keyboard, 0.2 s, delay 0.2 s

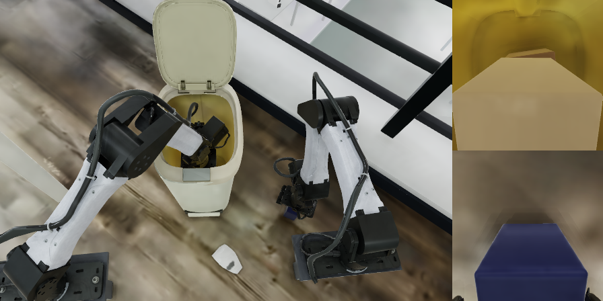R 281 1046 320, 6 99 12, 92 -1 -40, 77. L -38 914 402, 3 98 21, 100 -3 1, 51. Camera 1088, 4 89 45, 100 -5 0

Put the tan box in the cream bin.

R> x1 L> d1 x11
